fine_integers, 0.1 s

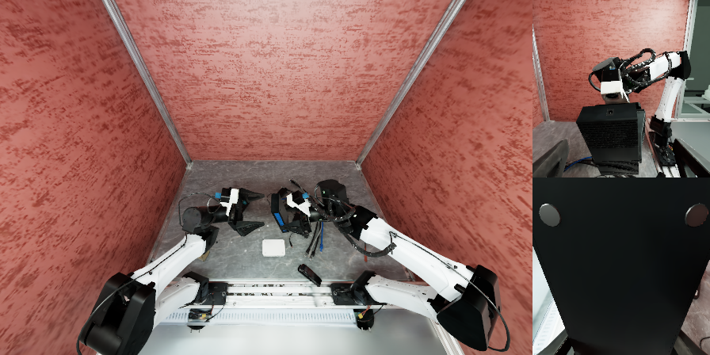R 200 -5 269, 0 94 -35, 100 -3 -9, 67. L 193 74 342, 0 -98 21, -100 0 1, 92. Camera -54 59 800, 64 -1 -77, 0 -100 1
19983,-522,26909,-15177,-13854,-9628,6659,19304,7389,34188,10622,-10437,12911,9200

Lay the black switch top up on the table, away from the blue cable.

19278,420,30692,-13926,-13618,-10794,5212,19283,7309,33895,10666,-10450,12788,9200
